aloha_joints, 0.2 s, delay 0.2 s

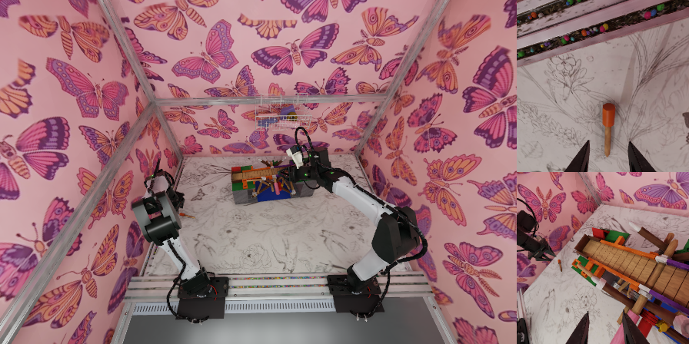R joints 23 94 78 -16 -34 12, 400 -31 250, 42 79 -45, 63 -61 -48, 29. L joints 27 114 86 -63 0 -46, 328 472 56, -1 -1 -100, 96 -29 -1, 33. Camera -121 73 886, 64 0 -77, -2 -100 -1
[0.469, 1.985, 1.499, -1.094, -0.003, -0.808, 0.35, 0.406, 1.649, 1.360, -0.278, -0.592, 0.218, 0.32]

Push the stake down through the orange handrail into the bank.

[0.471, 2.015, 1.435, -1.008, -0.007, -0.806, 0.37, 0.406, 1.649, 1.360, -0.278, -0.592, 0.218, 0.33]
